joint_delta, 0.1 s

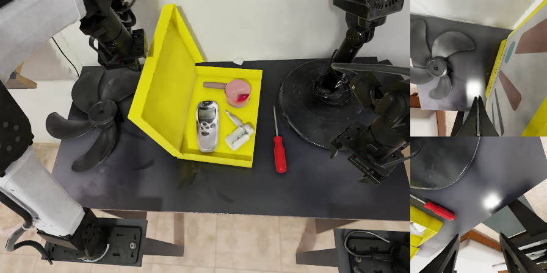R joints 18 82 42 -53 -7 64, 180 -228 132, -10 11 -99, -72 -70 -1, 64. L joints -10 108 90 -62 0 -17, 388 242 218, 17 -2 -98, 12 -99 5, 0. Camera -13 -2 715, 40 13 -91, 6 -99 -12

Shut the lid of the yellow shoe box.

R500500500500500500501 L496496501499500497501
